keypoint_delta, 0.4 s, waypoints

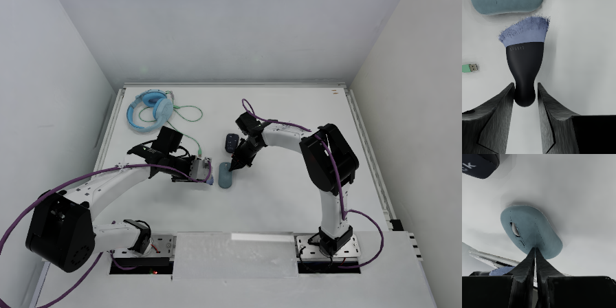R 3 813 394, -44 90 -1, 79 38 -49, 0. L -134 759 340, 58 81 12, -12 24 -96, 25. Camera 856, 0 87 49, 100 0 0

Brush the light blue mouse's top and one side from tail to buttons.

R503520495521511495522507495 L516518462497498518495508469
